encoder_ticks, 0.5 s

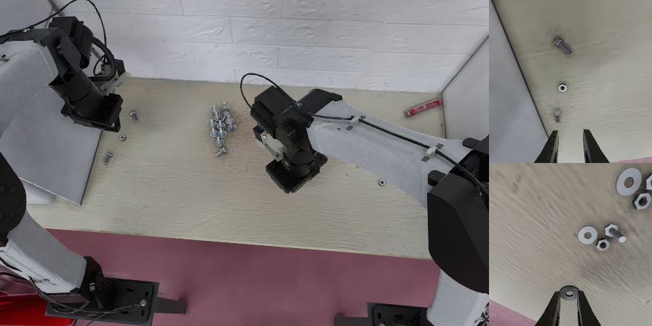R joints 45 114 84 -61 -1 1, 259 -50 43, -1 0 -100, 69 -72 -1, 19. L joints 6 102 80 -64 2 17, 338 344 89, 6 -2 -100, -18 -98 1, 26. Camera -4 1 703, 41 7 -91, 9 -100 -4
2558,3343,3005,1359,2041,2059,19,2121,3214,2955,1319,2065,2241,26

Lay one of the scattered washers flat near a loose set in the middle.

2563,3352,2997,1377,2039,2065,14,2122,3327,2959,1383,2040,2154,26
